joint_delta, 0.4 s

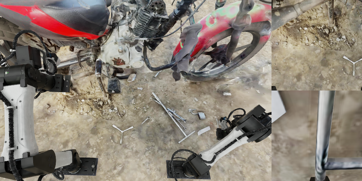R joints -55 135 66 -22 -1 -46, 202 -558 39, 0 3 -100, -15 -99 -3, 9. L joints 12 78 98 -83 7 11, 282 321 490, 48 -2 -88, -1 -100 2, 94. Camera -84 -5 1048, 53 0 -85, 3 -100 2

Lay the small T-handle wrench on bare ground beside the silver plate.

R494524510549512486491
